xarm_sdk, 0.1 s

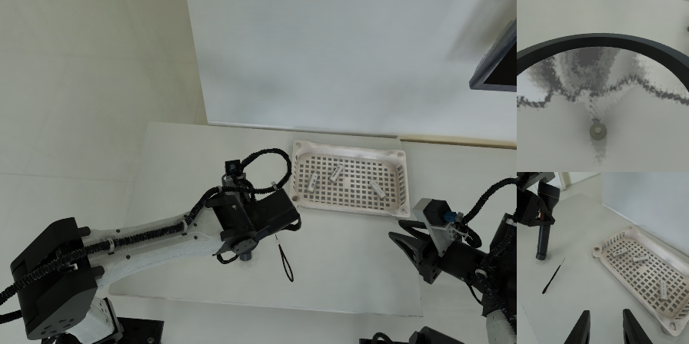R 210 -236 197, 56 68 -48, 76 -65 -1, 28. L 262 68 105, 57 11 -81, 23 -97 3, 21. Camera -45 18 874, 46 2 -89, 8 -100 2
right.set_servo_cartesian([209.7, -236.5, 197.0, -178.4, -61.5, 48.3])
right.set_gripper_position(254)
left.set_servo_cartesian([261.7, 67.9, 105.5, 177.9, -35.4, 14.5])
left.set_gripper_position(187)

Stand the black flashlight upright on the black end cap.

right.set_servo_cartesian([209.7, -236.5, 197.1, -178.2, -61.5, 48.2])
right.set_gripper_position(250)
left.set_servo_cartesian([266.6, 63.4, 102.2, 181.4, -43.0, 8.5])
left.set_gripper_position(0)
